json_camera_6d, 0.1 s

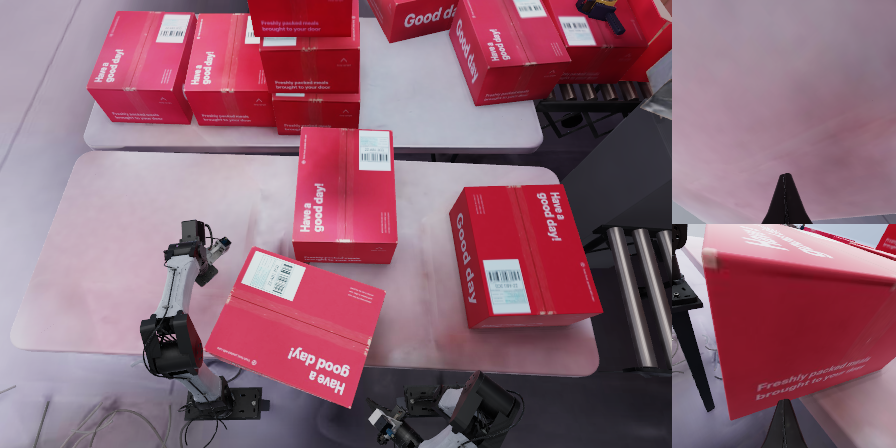R 90 468 1043, -69 -51 52, 65 -75 13, 0. L -410 147 1195, -25 31 92, 72 70 -4, 0. Camera 1248, 1 -42 -91
{"right": {"position": [0.090, 0.468, 1.043], "rotation": [-0.319, -0.427, -0.846, 0.651, -0.748, 0.132], "gripper": 0.000}, "left": {"position": [-0.410, 0.147, 1.195], "rotation": [0.651, -0.647, 0.397, 0.717, 0.696, -0.042], "gripper": 0.000}}

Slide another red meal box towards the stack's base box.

{"right": {"position": [0.090, 0.462, 1.037], "rotation": [-0.318, -0.350, -0.881, 0.630, -0.772, 0.079], "gripper": 0.000}, "left": {"position": [-0.389, 0.162, 1.212], "rotation": [0.766, -0.599, 0.234, 0.642, 0.729, -0.237], "gripper": 0.000}}
